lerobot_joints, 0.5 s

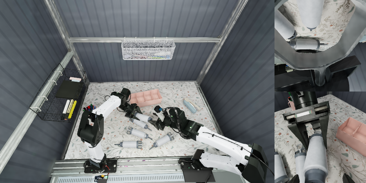R joints 47 62 41 -8 -8 -5, 231 -31 212, 50 73 -47, 83 -56 1, 62. L joints -23 103 80 -60 48 -83, 272 51 155, -22 -72 -65, 86 -46 22, 43. Camera -127 74 900, 64 -1 -77, -2 -100 0
{"right_j1.pos": 46.8, "right_j2.pos": 61.8, "right_j3.pos": 41.2, "right_j4.pos": -7.9, "right_j5.pos": -8.3, "right_j6.pos": -5.4, "right_grip.pos": 66, "left_j1.pos": -22.7, "left_j2.pos": 103.5, "left_j3.pos": 79.6, "left_j4.pos": -59.6, "left_j5.pos": 48.3, "left_j6.pos": -82.7, "left_grip.pos": 46}

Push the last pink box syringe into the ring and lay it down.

{"right_j1.pos": 43.5, "right_j2.pos": 54.0, "right_j3.pos": 43.6, "right_j4.pos": -23.9, "right_j5.pos": -11.3, "right_j6.pos": -6.7, "right_grip.pos": 66, "left_j1.pos": -28.5, "left_j2.pos": 117.4, "left_j3.pos": 92.2, "left_j4.pos": -55.1, "left_j5.pos": 37.2, "left_j6.pos": -98.1, "left_grip.pos": 30}
